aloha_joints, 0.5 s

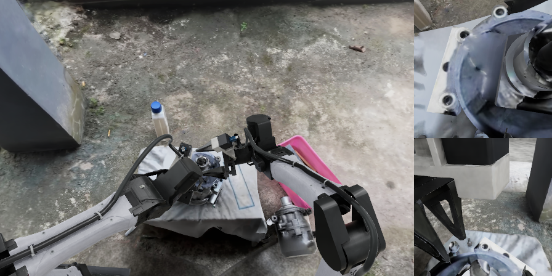R joints 23 112 71 1 -74 -40, 334 12 409, -19 97 -17, 98 19 2, 67. L joints -48 88 65 -39 -18 -29, 287 69 379, 55 -13 -83, -25 -97 -1, 30. Camera 37 -3 1085, 49 1 -87, 6 -100 2
[-0.843, 1.529, 1.143, -0.685, -0.317, -0.502, 0.33, 0.410, 1.956, 1.238, 0.010, -1.288, -0.694, 0.73]

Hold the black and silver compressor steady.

[-0.840, 1.534, 1.143, -0.686, -0.312, -0.491, 0.33, 0.402, 1.965, 1.222, 0.032, -1.277, -0.662, 0.27]
